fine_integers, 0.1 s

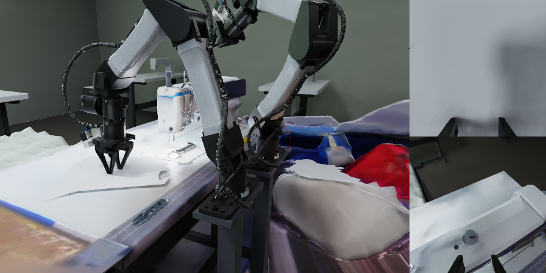R 239 -288 350, 74 -43 -51, -50 -87 0, 26. L 346 133 19, 5 4 -100, 2 -100 -4, 40. Camera -224 713 332, 44 -86 -27, -89 -46 1
23932,-28772,35019,24473,-6452,13831,2627,34632,13324,1915,-31048,-333,-739,3976

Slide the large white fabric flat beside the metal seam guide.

23933,-28772,35016,24483,-6456,13821,2630,34181,12981,6748,-31055,-305,-760,4000
